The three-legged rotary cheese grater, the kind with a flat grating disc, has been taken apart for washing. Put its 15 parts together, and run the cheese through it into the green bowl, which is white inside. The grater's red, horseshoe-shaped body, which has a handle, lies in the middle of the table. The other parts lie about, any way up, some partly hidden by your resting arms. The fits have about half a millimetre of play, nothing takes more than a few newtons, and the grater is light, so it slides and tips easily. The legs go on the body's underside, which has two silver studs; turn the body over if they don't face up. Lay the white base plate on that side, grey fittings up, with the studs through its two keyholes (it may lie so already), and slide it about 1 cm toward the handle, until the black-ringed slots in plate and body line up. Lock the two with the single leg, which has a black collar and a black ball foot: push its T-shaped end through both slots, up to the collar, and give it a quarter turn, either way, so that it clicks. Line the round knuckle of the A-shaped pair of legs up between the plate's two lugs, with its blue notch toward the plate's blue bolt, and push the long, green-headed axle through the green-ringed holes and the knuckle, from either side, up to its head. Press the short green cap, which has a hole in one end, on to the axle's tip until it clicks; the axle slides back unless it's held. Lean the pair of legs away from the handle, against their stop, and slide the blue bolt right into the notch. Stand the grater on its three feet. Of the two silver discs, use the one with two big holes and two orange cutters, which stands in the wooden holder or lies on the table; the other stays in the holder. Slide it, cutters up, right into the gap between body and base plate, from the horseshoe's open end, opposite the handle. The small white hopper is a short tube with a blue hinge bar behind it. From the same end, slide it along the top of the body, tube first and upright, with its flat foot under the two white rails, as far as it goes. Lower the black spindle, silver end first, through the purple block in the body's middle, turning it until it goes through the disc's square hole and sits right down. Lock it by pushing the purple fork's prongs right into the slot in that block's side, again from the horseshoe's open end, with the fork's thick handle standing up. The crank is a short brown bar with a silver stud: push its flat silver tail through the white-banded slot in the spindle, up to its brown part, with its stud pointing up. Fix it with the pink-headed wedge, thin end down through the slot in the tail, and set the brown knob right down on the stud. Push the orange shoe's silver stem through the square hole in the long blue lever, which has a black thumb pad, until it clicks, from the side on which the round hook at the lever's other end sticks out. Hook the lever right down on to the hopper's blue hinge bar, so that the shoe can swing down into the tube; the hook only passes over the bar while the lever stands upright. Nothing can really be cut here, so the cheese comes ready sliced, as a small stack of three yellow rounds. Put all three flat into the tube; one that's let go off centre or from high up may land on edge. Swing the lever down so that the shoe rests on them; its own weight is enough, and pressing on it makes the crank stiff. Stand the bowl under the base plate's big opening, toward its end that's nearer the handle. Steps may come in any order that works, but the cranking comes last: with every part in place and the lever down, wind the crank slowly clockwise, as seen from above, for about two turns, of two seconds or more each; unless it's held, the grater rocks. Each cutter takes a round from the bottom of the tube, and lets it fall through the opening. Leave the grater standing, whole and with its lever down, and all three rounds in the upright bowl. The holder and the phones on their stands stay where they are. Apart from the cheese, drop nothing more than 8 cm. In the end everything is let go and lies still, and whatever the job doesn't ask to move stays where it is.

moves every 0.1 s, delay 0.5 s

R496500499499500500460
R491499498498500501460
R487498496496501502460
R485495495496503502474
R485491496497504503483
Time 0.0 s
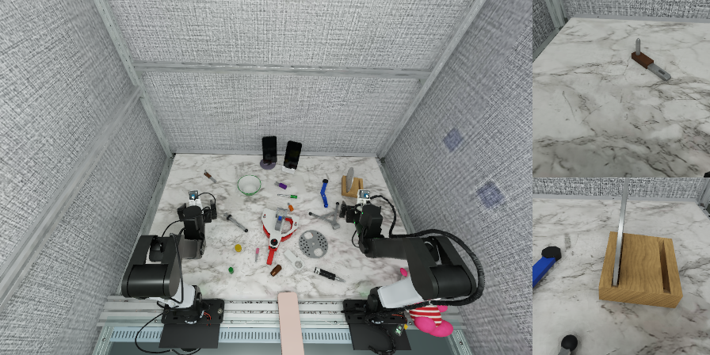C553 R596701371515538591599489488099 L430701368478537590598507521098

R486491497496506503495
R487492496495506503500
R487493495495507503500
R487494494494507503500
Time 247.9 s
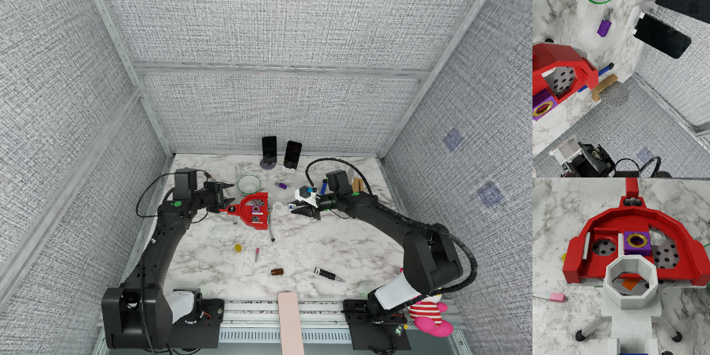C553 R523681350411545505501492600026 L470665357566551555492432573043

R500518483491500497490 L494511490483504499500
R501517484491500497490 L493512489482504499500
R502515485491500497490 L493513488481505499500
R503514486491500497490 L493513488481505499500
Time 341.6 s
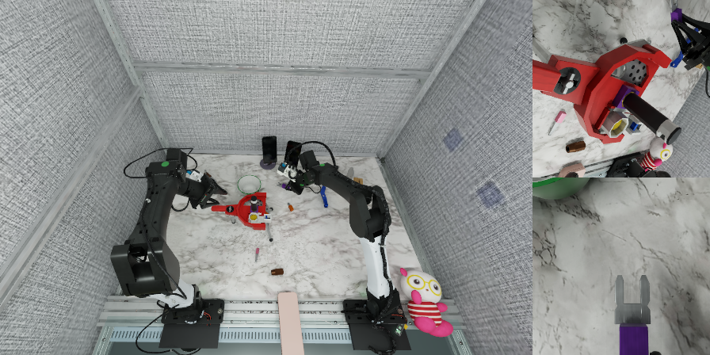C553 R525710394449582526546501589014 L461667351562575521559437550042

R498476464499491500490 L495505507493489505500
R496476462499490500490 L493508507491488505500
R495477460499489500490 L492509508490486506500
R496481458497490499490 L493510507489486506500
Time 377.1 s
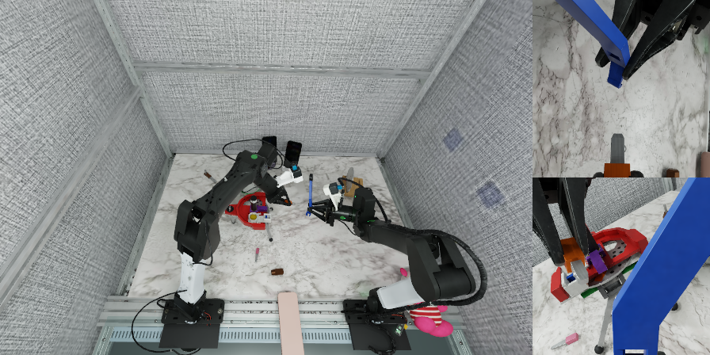C553 R539681353405517527532536588018 L521672351569570483512465407013

R492481492511495506490 L507471498507506485490
R492482492510495506490 L506473497505504487490
R493483491510495506490 L505475498504503489490
R493484491510495506490 L504476498504503490490
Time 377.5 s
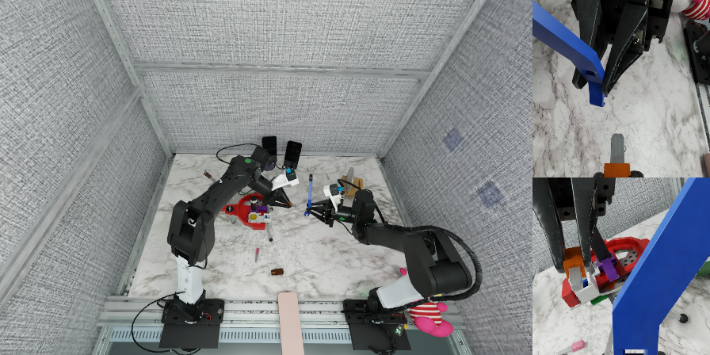C553 R538680351404511525527534590018 L521671349579557478494471404013

R493484491509496505490 L503479498503502491490
R493483491509496505490 L502484498502501494490
R494483492509496505490 L501491499501501496490
R494486492509496505490 L501498500
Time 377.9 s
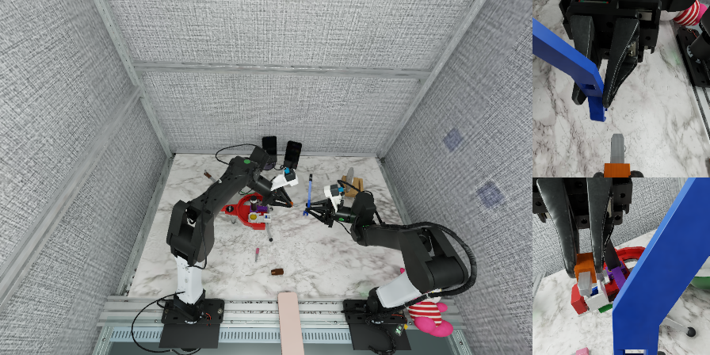C553 R536678351403506522523531592018 L522669349582553478489476404013

R494487492508497505490 L500502501
R494486491508497505490 L500503501
R494484492508497504490 L500504501
R493483493508498504490 L500504501
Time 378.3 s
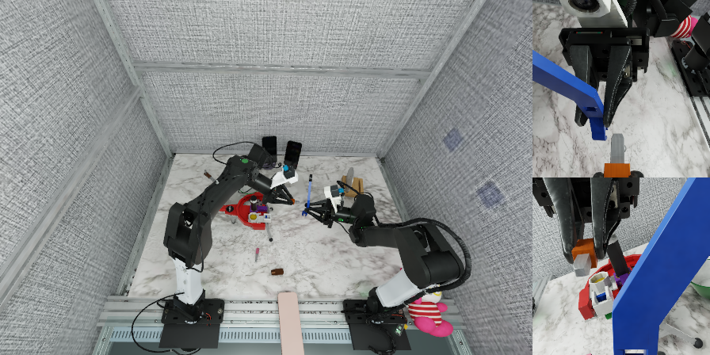C553 R535676349402501520520529594018 L523663348585548478486480403013

R492483493508498504490 L500503501
R491483494507498504490 L500503501
R492483496507499503490 L500503501
R494484497506500503490 L500503501
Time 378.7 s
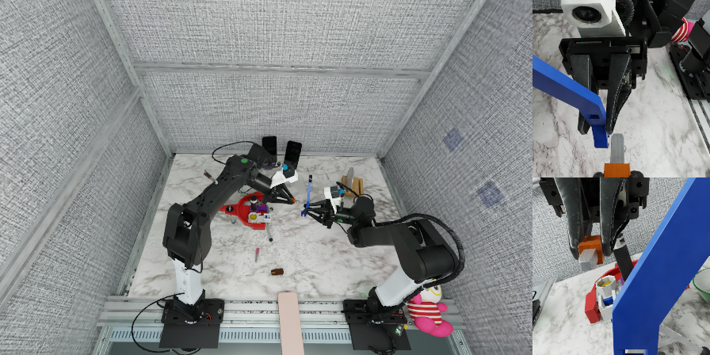C553 R534676348402498517516527595018 L523663348585547477485480403013

R494483499506501503490 L500503501
R493481500506501503490 L500503501
R494481501506501503490 L500503501
R496481501506502503490 L500503501
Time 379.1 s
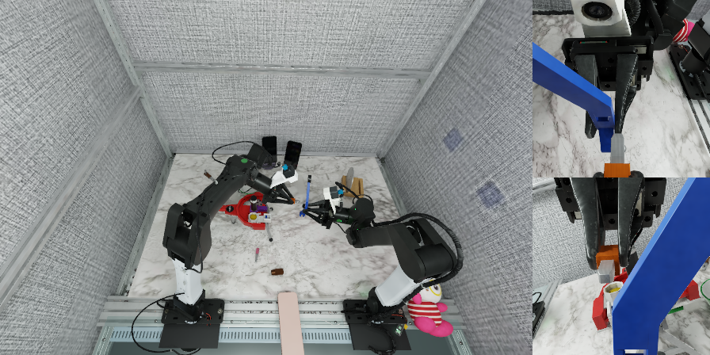C553 R532674347401496515513526596018 L523663348585547477485480403013

R498482502506502503490 L500502501
R498483501506502502490
R498483501506502502490
R498482501506502502490
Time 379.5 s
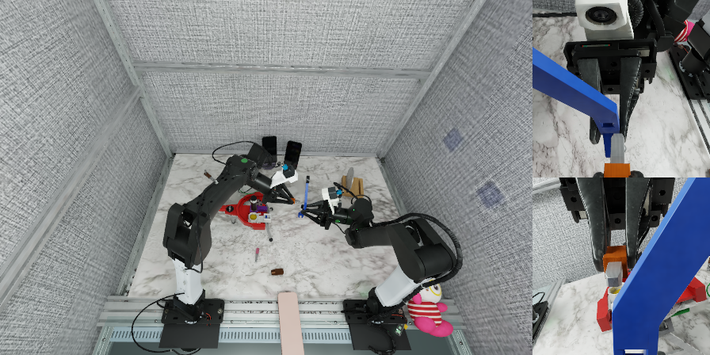C553 R531674346401496513512526596018 L523663348585547477485480403013

R498484501506501502490
R499489501505501502490
R499495501503501501490
R500497500
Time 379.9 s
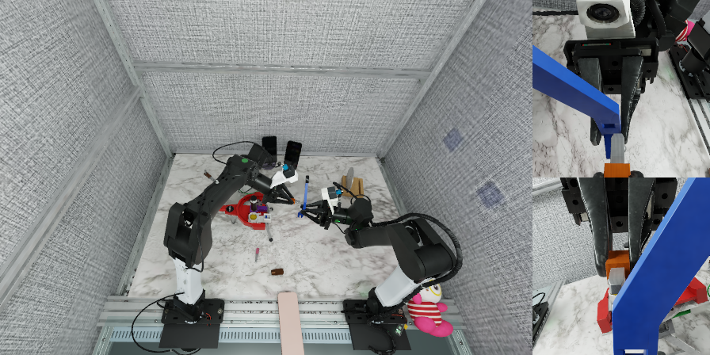C553 R531673346401496514513526596018 L523663348585547477485479403013

hold
hold
hold
hold
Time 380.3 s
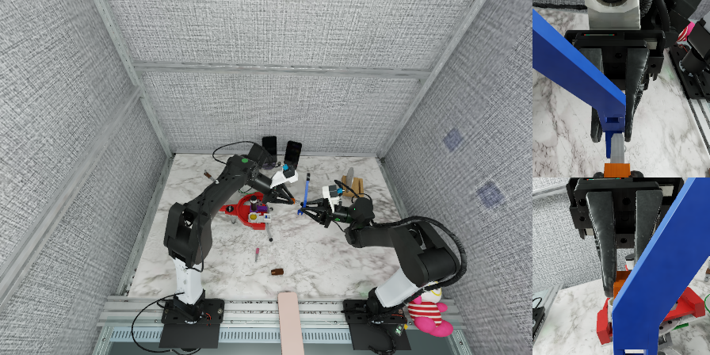C553 R530670346401494515513522597018 L523663348585547477485479403013

hold
R498499500
R496497500
R497497500
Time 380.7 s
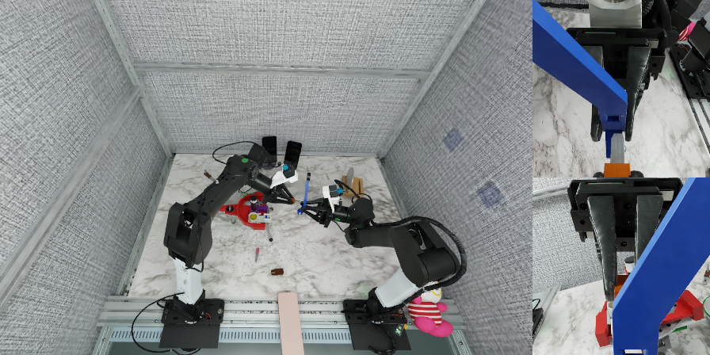C553 R530669346401493515514521597018 L523663348585547477486479403013

R498498501
R499501502
R499502502
R499503502
R499503502
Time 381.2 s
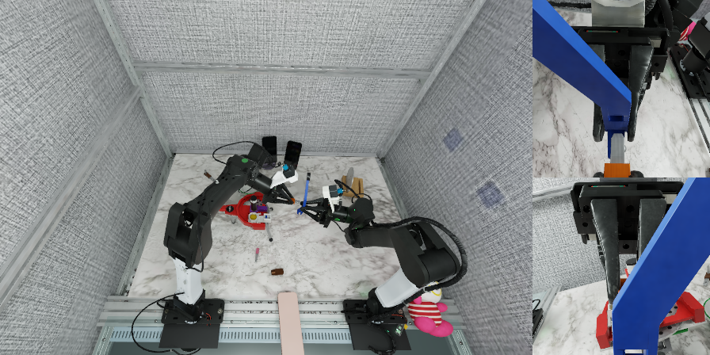C553 R530668346401493515513520597018 L523663348585547477486479403013

R499502501
hold
hold
hold
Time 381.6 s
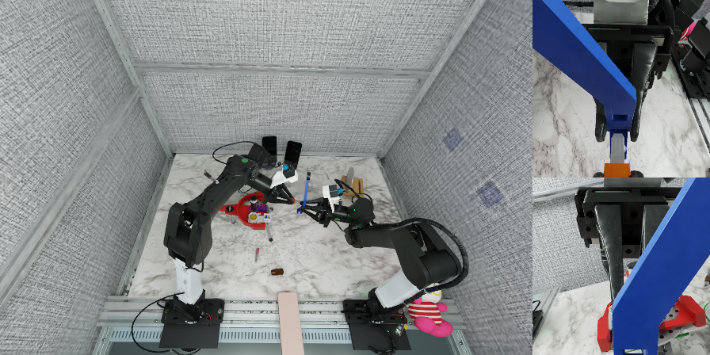C553 R530668346401493515513520597018 L523663348585547477486479403013

hold
hold
L503502499499500500490
L505503498498500499490
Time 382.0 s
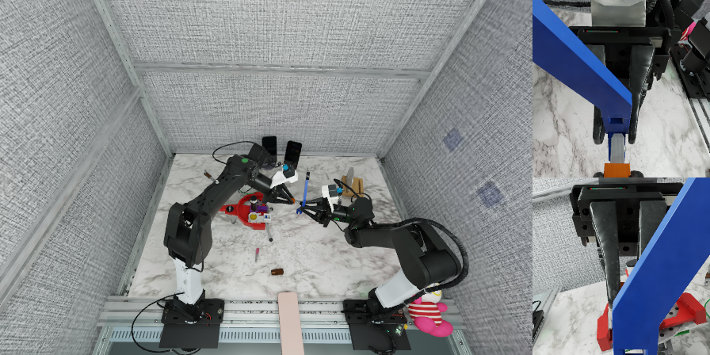C553 R529669346401493515514522597018 L523663348585547477486479403013

L506504498
L507504498
L508504497497500499490
L506505497497500500490
L506506496497501500490
L505506496497501500490
L504505497497501500490
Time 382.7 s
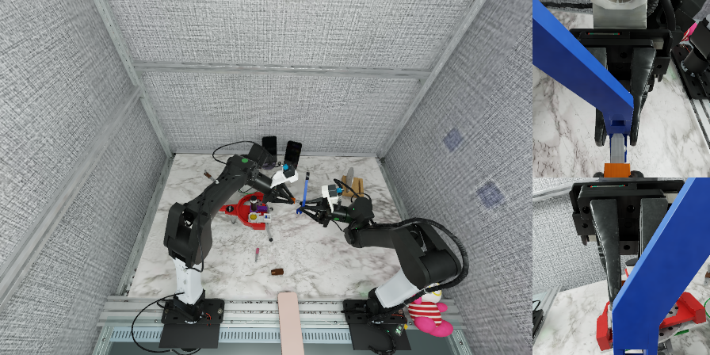C553 R529669346401493515514521597018 L523663349586547478486480403013

L504504496
L504503496
L503502496
L502502498
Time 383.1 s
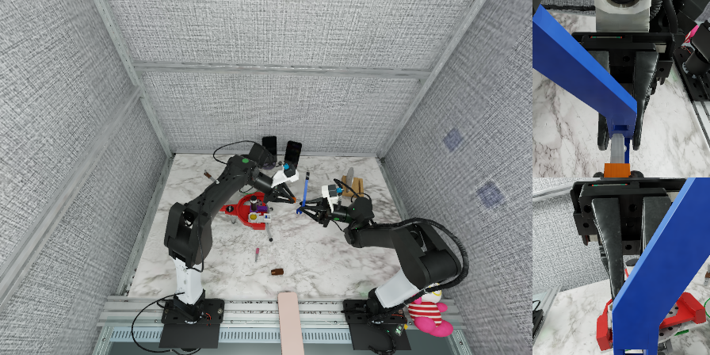C553 R529669346401493515514521597018 L524663349586547478486480403013

L501502499
L500502499
hold
hold
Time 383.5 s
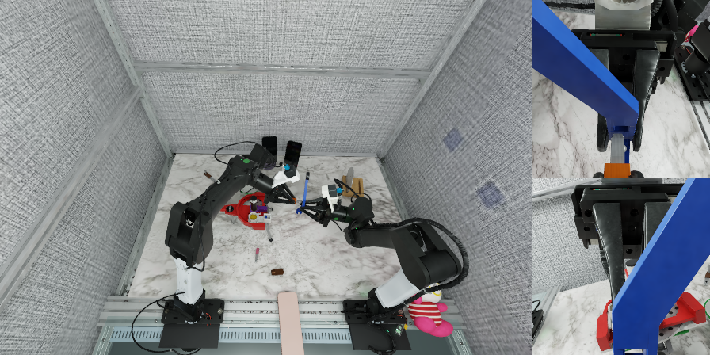C553 R529669346401493515514521597018 L525664349585547477486479403013

hold
hold
hold
hold
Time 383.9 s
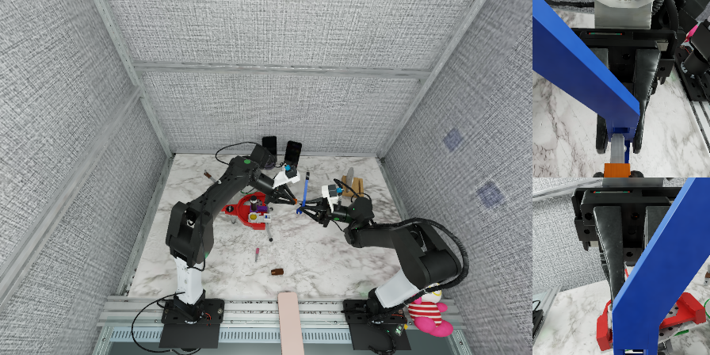C553 R529669346401493515514521597018 L525665348585547477486478404013

hold
hold
hold
hold
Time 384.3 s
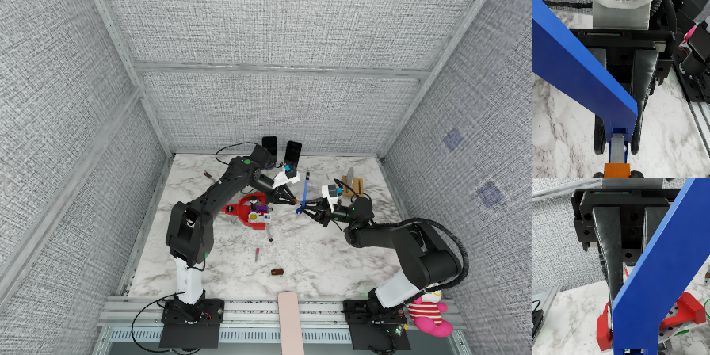C553 R529669346401493515514521597018 L525664348585546476485478404013

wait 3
L501500500
L502500500
L503500500
L504500499
L508499498
L510500498
L510499498
L513499497
L516499497
L515499496
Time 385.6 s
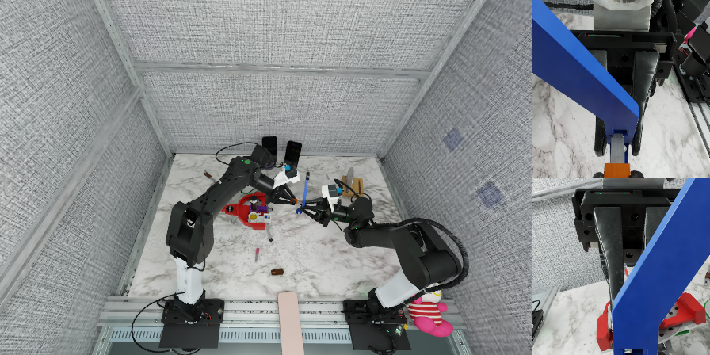C553 R529669346401493515514521597018 L525664348586546476486477404013

L517499496503502499490
R499501499 L520499495503502499490
R498501498 L520499494504502499490
R498501498 L519499494504503499490
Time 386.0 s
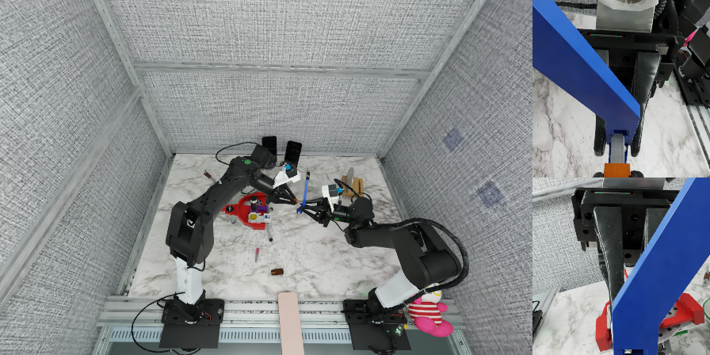C553 R530668347402493516514521597018 L526664349586546477487475404013

R496501497 L517499493504503498490
R496501496 L517499493504504498490
R496501496 L517499493505504498490
R496501496 L516499492505504499490
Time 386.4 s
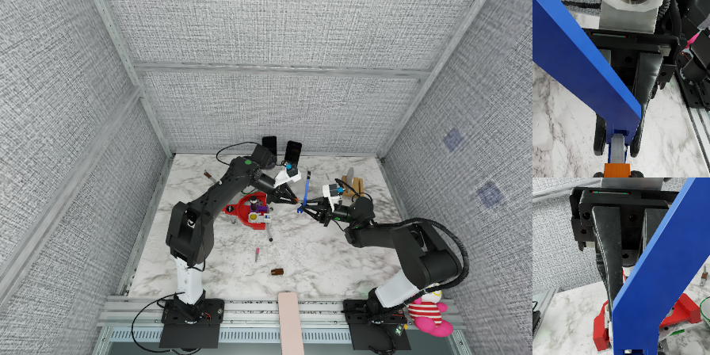C553 R530668347402493517515521597018 L526664349586546478489474404013

R496501496 L516499492505504499490
R496501496 L516499492505504499490
R496501495 L516499492505504499490
R496501495 L516499492505504498490
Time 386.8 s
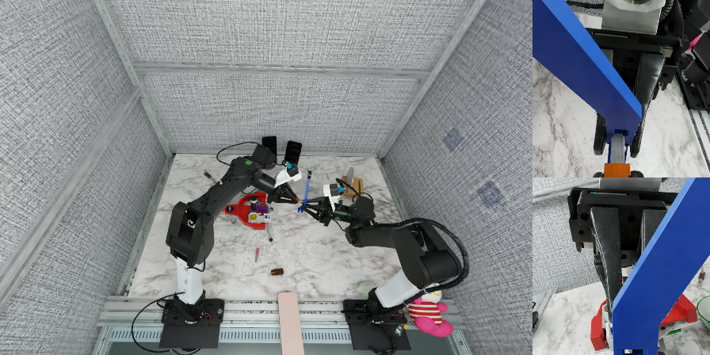C553 R531668348402493518516521596018 L527664349586546478490474404013

R496501496 L516499492505504499490
R496501496 L516499492505504499490
R495501495 L516499492504504499490
R495501495 L516499492504504499490
R495501495 L515499492504504499490
R496501495 L513499493504504498490
R495501495 L511499494503503499490
R495501495 L509499494503503499490
R495501495 L507499495503503499490
R495501495 L506499496502502499490
R496501495 L504499496502502499490
R496501496 L502500497
R496501496 L500499498
R498501497 L499498499502501499490
L499497500
L498497501
L497496501502501499490
R502501501 L496497502
R502501502 L497496501
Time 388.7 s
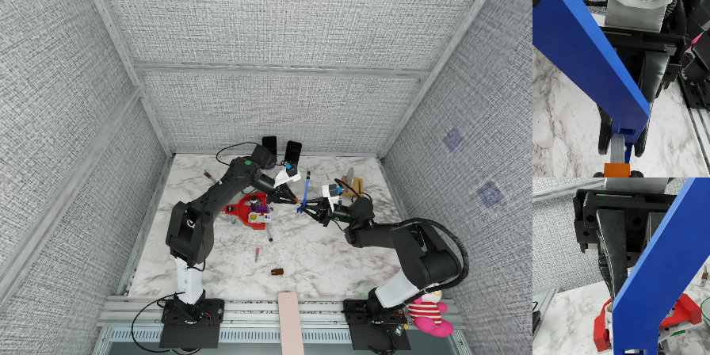C553 R529668347402493516514521597018 L526665349586547478490472404013

R503501503 L498496500
R503501504 L499496501
R503501504 L499496501
R502501503 L499496501
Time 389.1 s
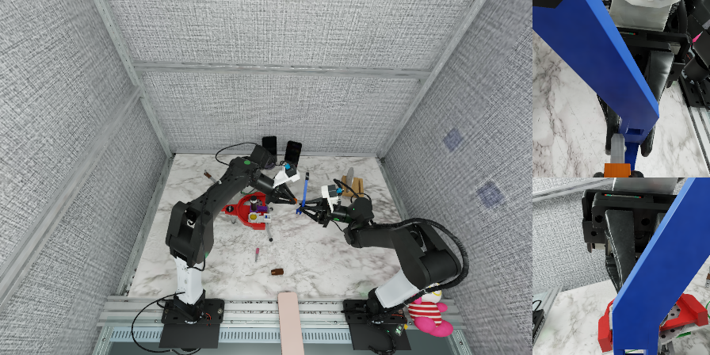C553 R529668346401493514512521597018 L525665349586546478490472404013

R501501503 L499496501
R501501502 L499496501
R501501502 L499497502
R501501502 L500497502
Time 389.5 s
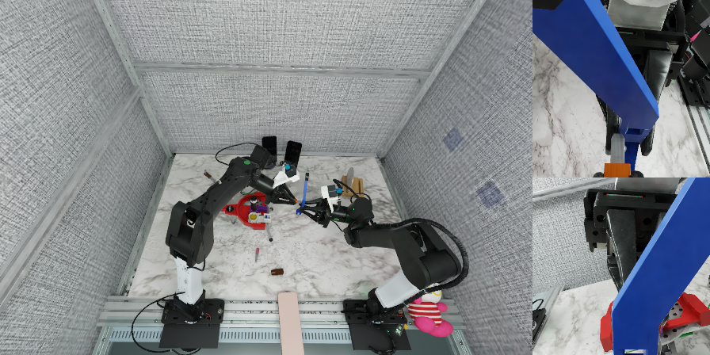C553 R529668345401493514512520597018 L525665349586546477489473404013

R501501502 L500498501
R501501502
R501501502
R501501502
R501501502
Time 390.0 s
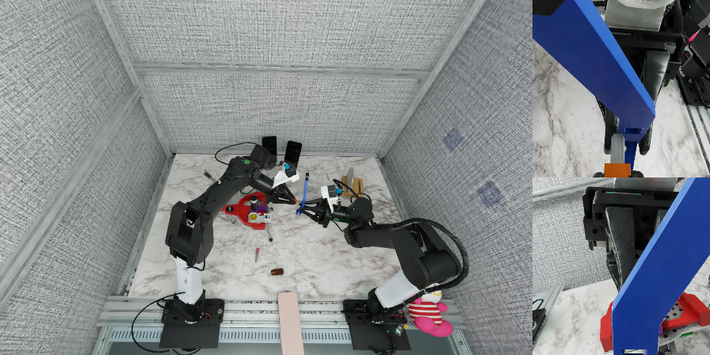C553 R529668345401493514512520597018 L525664349586546477489474404013

hold
L497500501
L494500501
L493500499502500500490
L494499497503501500490
L495499493504502500490
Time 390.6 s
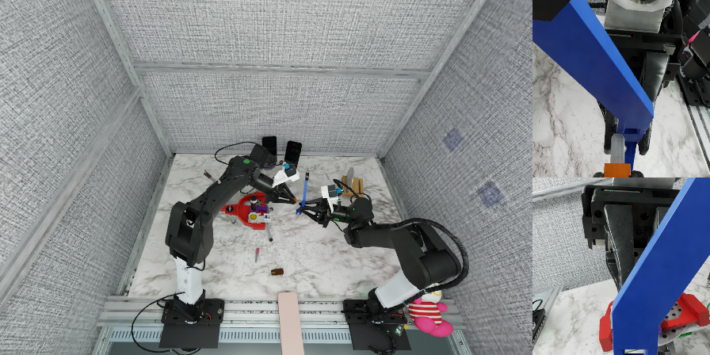C553 R529668346401493514513520597018 L525664349586546477489474404013

L494498491505502500490
L494498492504501500490
L495497492
L495494493
L496493494503500500490
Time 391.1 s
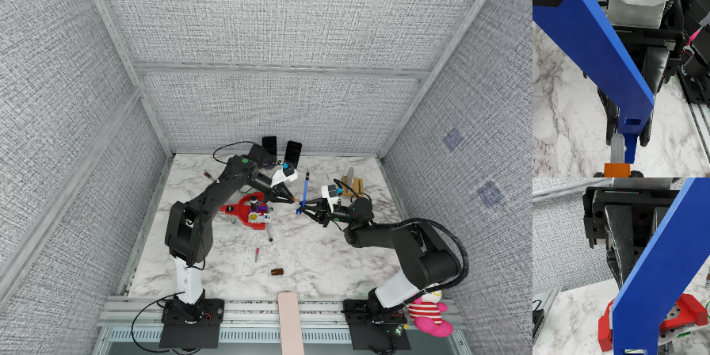C553 R529668346401493515513521597018 L523664350586546478488476404013

L496493495503500500490
L496493495
L496494495
L497497497
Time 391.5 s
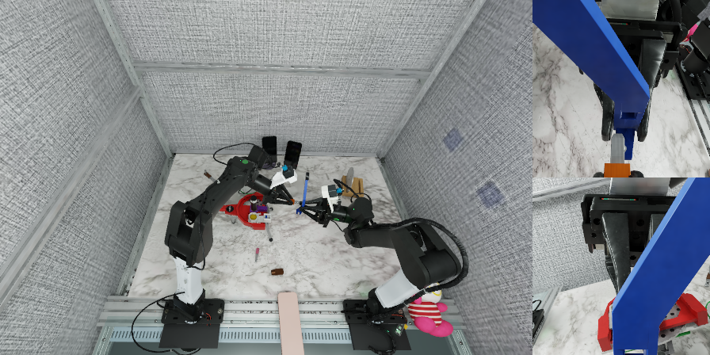C553 R529668346401493515513521597018 L523666349585547477487476404013

L499501499
L499504501
L500505501
L500504501
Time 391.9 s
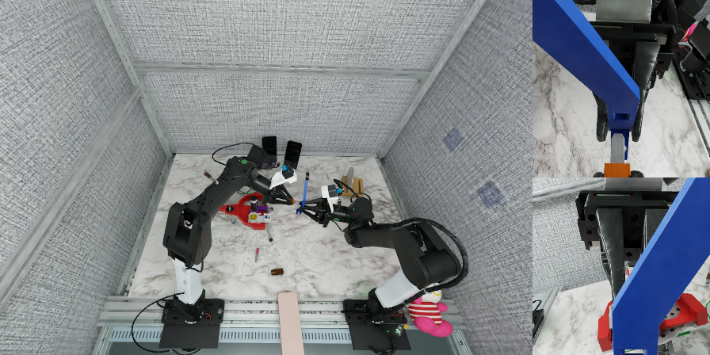C553 R529668346401493515513521597018 L522664348586546478486478403013

L500504501
L500503501
L500503501
L500502501
L501502501
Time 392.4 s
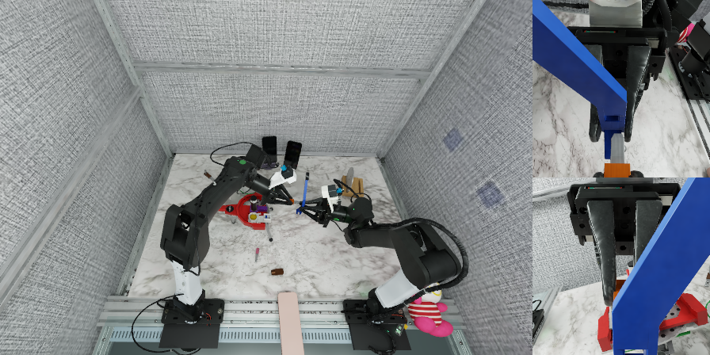C553 R529668346401493515513521597018 L522663347586547478487479403013

L500502501
L503502500
L506502500500501499490
L507502501
L508502502
L507502503
L507502503
L506502502
L506501501
L506501501
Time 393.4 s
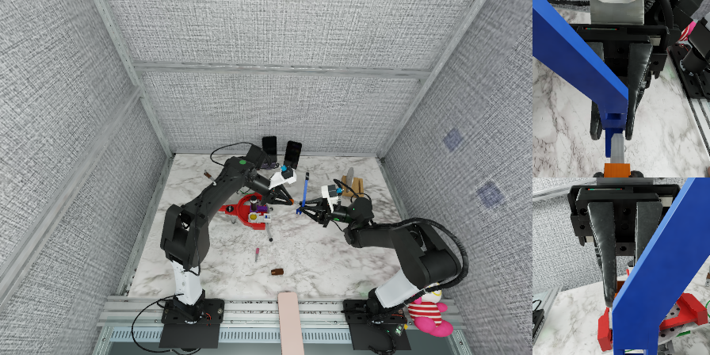C553 R529669346401493515513521597018 L522663347586547478487479403013

L506501501
L505501501
L503501502
L501499502
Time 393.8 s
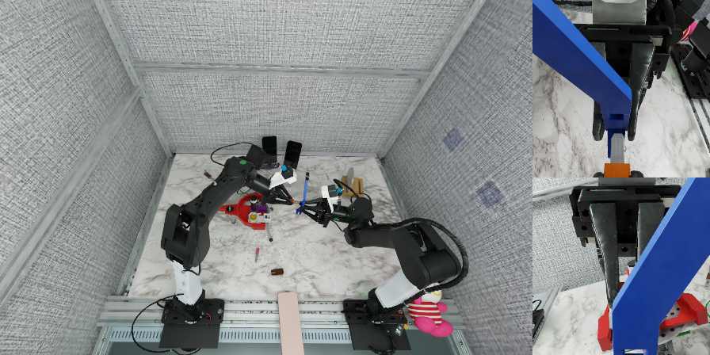C553 R529669346401493515513521597018 L522664348586547479487480403013

L501498501
L500497500
L500497500
L500497500
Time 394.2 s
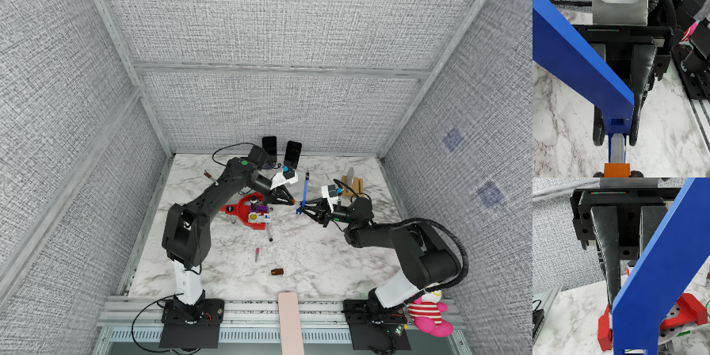C553 R529669346401493515513521597018 L523664348586547478487479403013

L500498500
L500497500
L500498500
L500498500
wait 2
L502499499
L504499499
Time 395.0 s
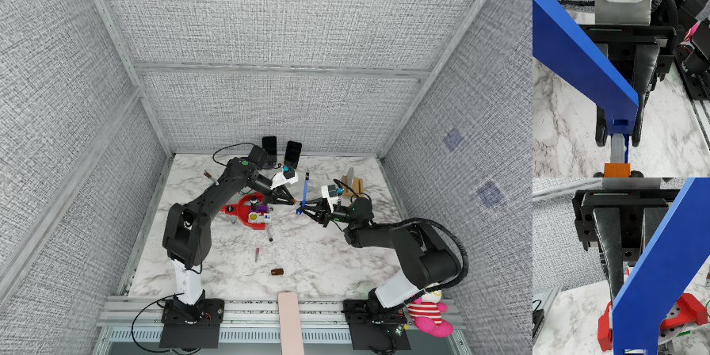C553 R529669346401493515513521597018 L524664348586547478487479403013

L504499499
L504499499
L502499500
hold
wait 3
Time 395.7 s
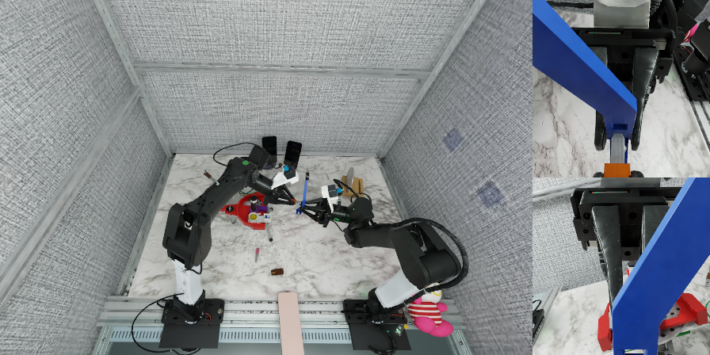C553 R529669346401493515513521597018 L524664348586547478487479403013

L502500500
L503500500
L504500499
L504501500
L504501500
L503501501
L505501500
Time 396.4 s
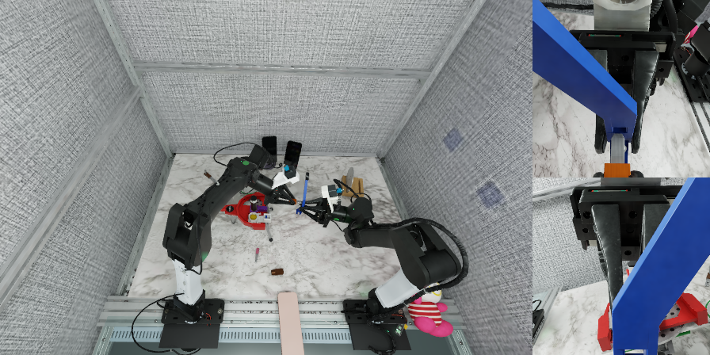C553 R529669346401493515513521597018 L525664348586546478487479403013

L507502500
L509502499
L510502499
L511501498
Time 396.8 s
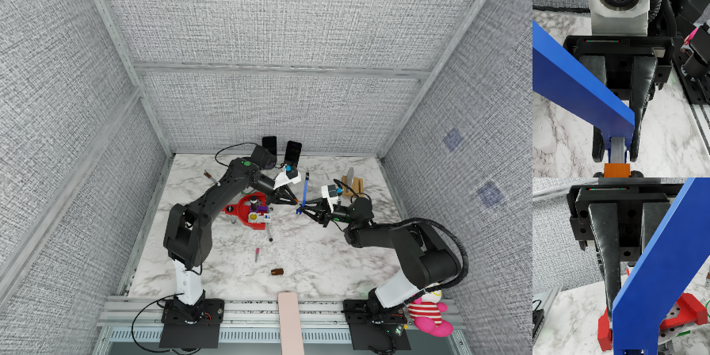C553 R529669346401493515513521597018 L526663348586546478486480403013

L512502498
L508502499
L504502500
L504502500
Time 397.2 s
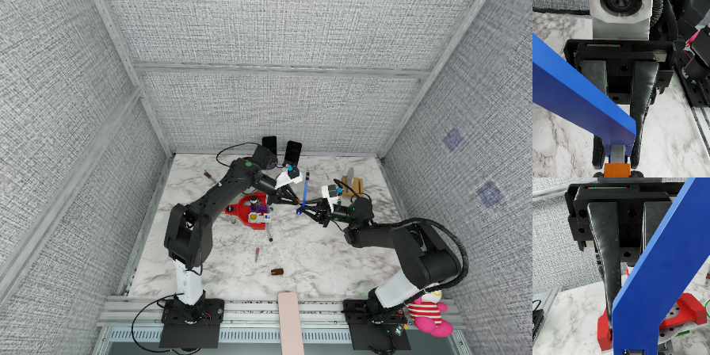C553 R529669346401493515513521597018 L528663348586546478487479403013

L504502500
L504502500
L504502500
L503502500
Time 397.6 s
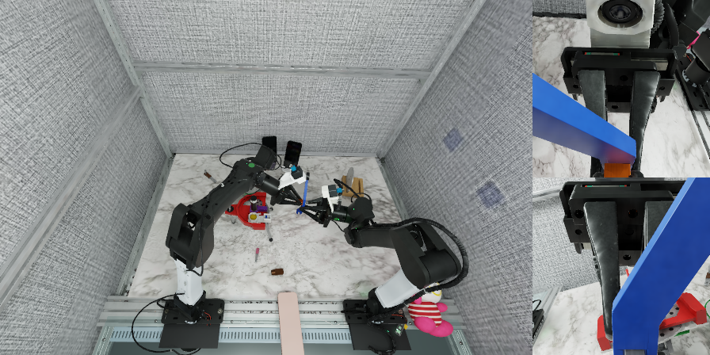C553 R529669346401493515513521597018 L530663347586546478487479403013

L503502499
L503502499
L502502499
L502502498
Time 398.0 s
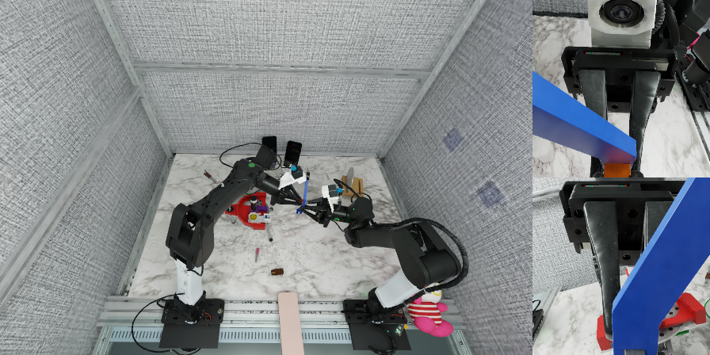C553 R530669346401493515513521597018 L530663347586546478487479403013

L502502498
L502501498
L501502498
L501501498
